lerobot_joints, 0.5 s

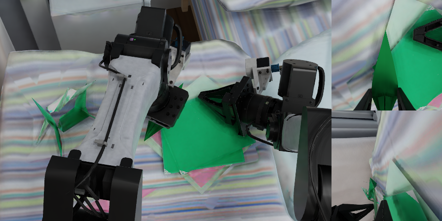R joints -20 131 69 19 -61 52, 498 -162 30, 63 70 -33, -25 -22 -94, 0. L joints -22 137 119 -60 6 17, 471 -70 50, 15 -17 -97, -65 -76 3, 38. Camera 63 13 810, 47 -11 -87, -22 -98 0
{"right_j1.pos": -19.6, "right_j2.pos": 131.2, "right_j3.pos": 69.1, "right_j4.pos": 18.6, "right_j5.pos": -60.7, "right_j6.pos": 52.4, "right_grip.pos": 0, "left_j1.pos": -22.3, "left_j2.pos": 137.3, "left_j3.pos": 118.6, "left_j4.pos": -59.6, "left_j5.pos": 5.6, "left_j6.pos": 17.5, "left_grip.pos": 40}

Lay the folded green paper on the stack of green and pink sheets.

{"right_j1.pos": -19.3, "right_j2.pos": 129.4, "right_j3.pos": 68.3, "right_j4.pos": 20.2, "right_j5.pos": -60.7, "right_j6.pos": 53.5, "right_grip.pos": 0, "left_j1.pos": -22.3, "left_j2.pos": 133.5, "left_j3.pos": 118.0, "left_j4.pos": -58.6, "left_j5.pos": 6.2, "left_j6.pos": 18.3, "left_grip.pos": 35}
